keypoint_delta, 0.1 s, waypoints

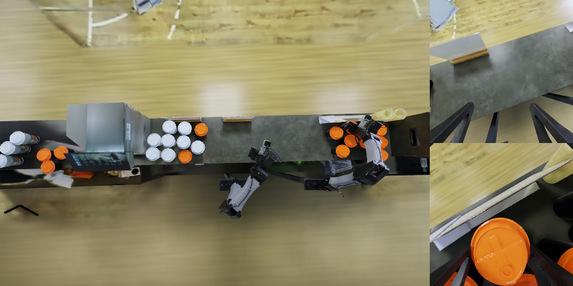R 971 1309 213, 22 89 41, 88 0 -47, 91. L 285 1162 49, 19 80 57, 95 0 -32, 91. Camera 1398, 0 100 8, 100 0 0

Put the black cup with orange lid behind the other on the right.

R485436472498499505506498502 L500500500504500497496500500
